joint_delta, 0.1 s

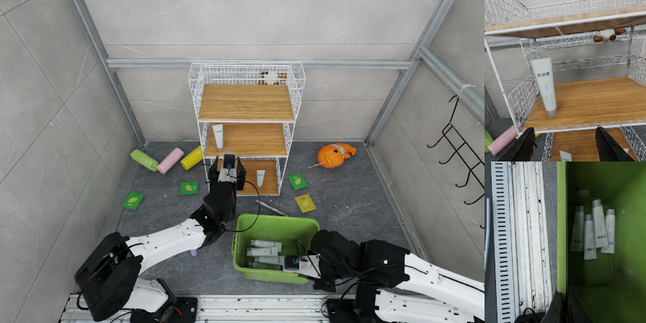R joints 66 48 46 -58 -6 -19, 70 -105 160, 11 50 -86, 99 -8 8, 3. L joints -45 80 43 41 -46 11, 365 110 304, 100 1 6, 2 -99 -12, 59. Camera -129 59 883, 65 1 -76, 1 -100 0

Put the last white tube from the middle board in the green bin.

R500500500500500500497 L507531514591448518501
